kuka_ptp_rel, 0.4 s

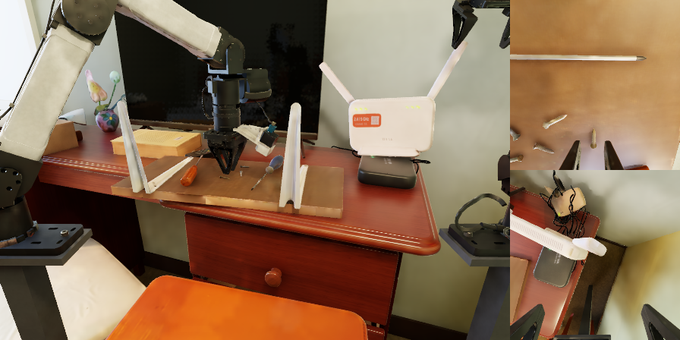R joints -12 78 97 -84 -5 -11, 278 -447 310, 45 0 -89, -1 -100 0, 95. L joints -52 123 96 -64 0 59, 248 79 51, 0 1 -100, -93 37 0, 23. Camera -408 1 289, 94 2 -35, 2 -100 -1

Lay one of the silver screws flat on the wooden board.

L: PTP_REL {A1 0.01, A2 -0.35, A3 -2.51, A4 2.09, A5 0.03, A6 1.33}
L: GRIP(22.4)
